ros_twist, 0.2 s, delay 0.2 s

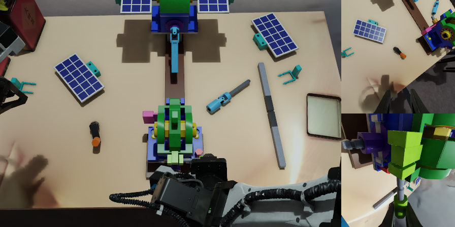R 212 -83 166, 73 -8 -68, 68 7 73, 15. L 301 281 309, 29 -37 -88, -56 -81 16, 28. Camera 12 -7 856, 41 0 -91, -1 -100 -1

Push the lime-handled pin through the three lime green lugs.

right_twist: {linear: {x: 0.008, y: -0.089, z: -0.027}, angular: {x: -0.30, y: -0.04, z: -0.12}}
right_gripper: {position: 0.000}
left_twist: {linear: {x: 0.000, y: 0.000, z: 0.000}, angular: {x: 0.00, y: 0.00, z: 0.00}}
left_gripper: {position: 0.029}
